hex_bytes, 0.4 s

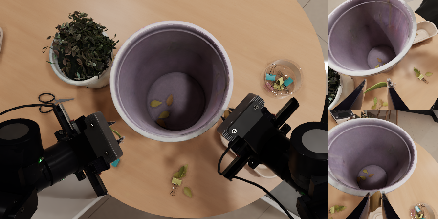R 77 555 62, -56 59 58, 68 -7 73, 18. L -142 554 34, 59 68 43, 44 18 -88, 30. Camera 857, -8 99 14, 100 8 0

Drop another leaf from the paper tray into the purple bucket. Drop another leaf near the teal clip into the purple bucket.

91A7E194E7C391E87BFFF9406EE9488D48DF748FFF
